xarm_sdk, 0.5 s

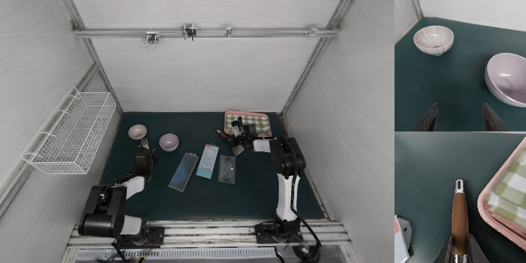R 522 -144 24, 58 57 -58, 54 -80 -26, 18. L 378 314 98, 87 15 -47, 19 -98 3, 52. Camera -125 60 886, 63 -1 -77, -1 -100 0
right.set_servo_cartesian([521.8, -143.7, 24.5, -156.3, -50.5, 15.0])
right.set_gripper_position(169)
left.set_servo_cartesian([378.0, 313.5, 97.8, 176.1, -61.9, 14.4])
left.set_gripper_position(478)

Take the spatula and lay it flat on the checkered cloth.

right.set_servo_cartesian([494.2, -124.6, 99.1, -160.7, -56.0, 18.6])
right.set_gripper_position(0)
left.set_servo_cartesian([361.6, 242.0, 119.6, 167.2, -47.6, 24.6])
left.set_gripper_position(453)
